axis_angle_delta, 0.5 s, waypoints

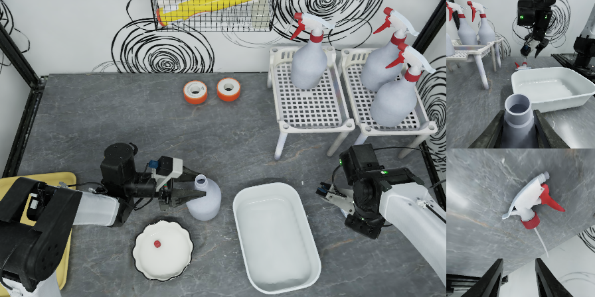R 259 -337 86, 10 -37 -92, 81 -50 29, 42. L 324 43 125, 2 -100 -8, -100 -2 0, 36. Camera 6 1 845, 50 -1 -87, -2 -100 0

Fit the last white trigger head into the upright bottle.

right position: 3.4 0.5 1.4; rotation: -0.04 0.29 0.96 42.2; gripper: 4.2
left gripper: 3.0
